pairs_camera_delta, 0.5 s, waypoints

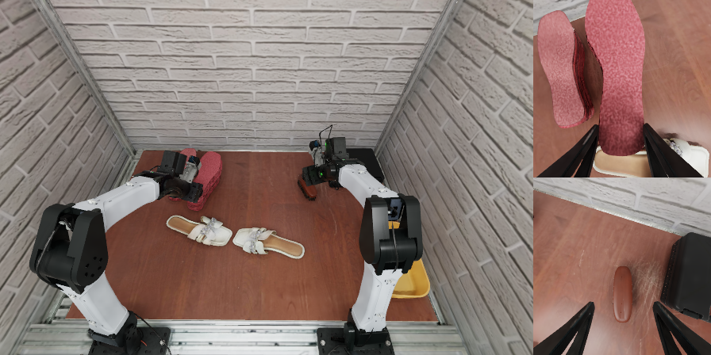R 177 -14 889, -23 4 97, 94 -27 23, 78. L -270 49 859, 9 14 99, 95 30 -13, 56. Camera 802, 1 -63 -78

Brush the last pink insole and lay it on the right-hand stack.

R: position x=+0 y=+0 z=+0 rotation rx=-0.1 ry=+0.0 rz=+0.0 grip=+1 | L: position x=-1 y=+1 z=-3 rotation rx=+1.1 ry=-0.1 rz=+0.7 grip=+19
